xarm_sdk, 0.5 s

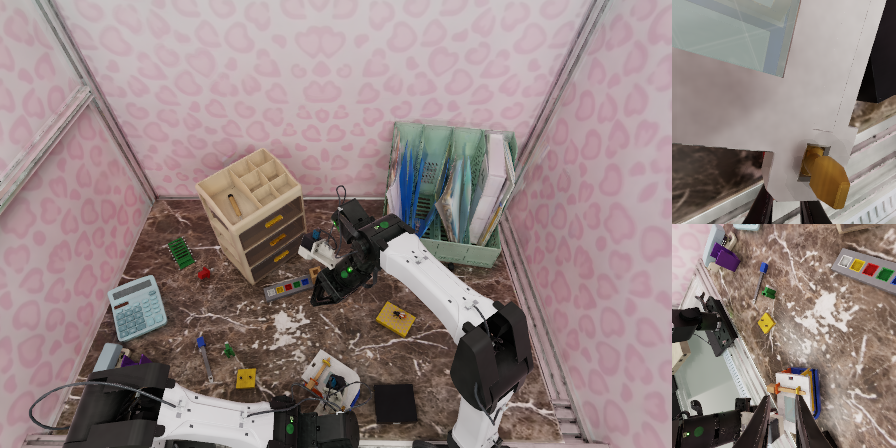R 266 -10 215, -15 61 -78, 67 -52 -54, 22. L 41 -47 27, 14 -36 -92, -32 -90 31, 21. Camera -103 -57 912, 63 2 -77, 1 -100 -1
right.set_servo_cartesian([266.0, -9.6, 214.6, -145.5, -19.0, 39.5])
right.set_gripper_position(193)
left.set_servo_cartesian([40.6, -47.1, 26.7, 161.7, -13.9, -15.0])
left.set_gripper_position(185)

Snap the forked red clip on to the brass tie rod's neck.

right.set_servo_cartesian([267.5, -11.2, 214.8, -145.6, -19.0, 39.2])
right.set_gripper_position(194)
left.set_servo_cartesian([33.8, -31.0, 66.6, 161.7, -14.1, -15.2])
left.set_gripper_position(186)
